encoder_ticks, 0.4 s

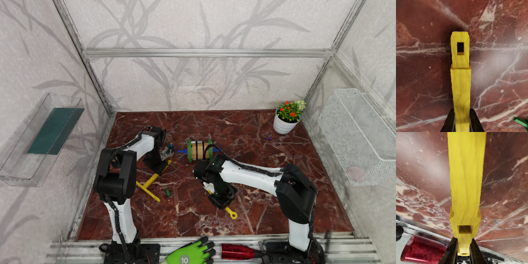R joints 55 112 83 -76 -4 13, 158 -53 61, -21 -18 -96, 68 -74 -1, 13. L joints -9 112 75 -55 1 29, 338 242 21, -4 -1 -100, -62 -78 3, 15. Camera -124 66 885, 63 -1 -78, -1 -100 1
2674,3319,2987,1178,2002,2197,13,1940,3324,2902,1422,2055,2379,15

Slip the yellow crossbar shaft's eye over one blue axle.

2764,3414,3143,1099,2060,2043,0,1942,3330,2896,1424,2057,2378,0
